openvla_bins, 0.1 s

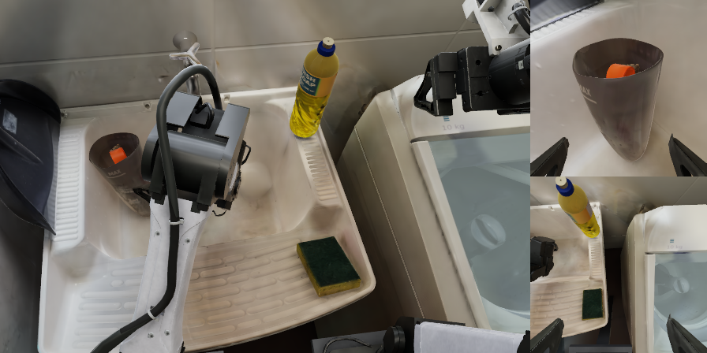R 237 -97 480, -14 3 99, 99 -8 14, 92. L -238 -1 827, -89 -14 43, 41 -63 66, 92. Camera 902, 11 -51 -86

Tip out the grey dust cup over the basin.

128 128 128 128 128 128 255 128 131 133 132 126 128 255
